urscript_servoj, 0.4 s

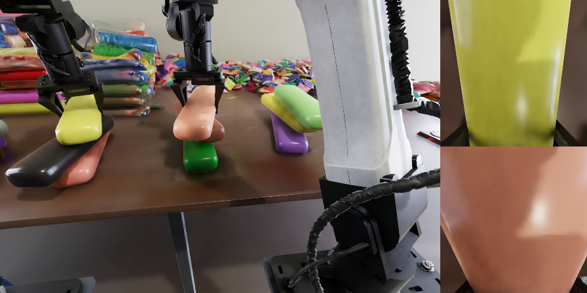R joints 27 116 102 -76 0 37, 349 -39 110, 1 1 -100, -17 -99 -1, 70. L joints 2 101 79 -56 -4 -20, 370 245 102, 21 9 -97, 38 -92 0, 70. Camera -103 -40 265, 86 -8 -51, -10 -99 -1
servoj([0.4654, 2.0222, 1.7860, -1.3179, 0.0003, 0.6393]) # right
rq_move(66) # right
servoj([0.0398, 1.7561, 1.3740, -0.9702, -0.0774, -0.3413]) # left
rq_move(65) # left

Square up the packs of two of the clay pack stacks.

servoj([0.4502, 2.2434, 2.0984, -1.4386, 0.0040, 0.3329]) # right
rq_move(78) # right
servoj([0.0811, 1.6028, 1.2136, -0.9679, -0.0123, -0.0328]) # left
rq_move(76) # left
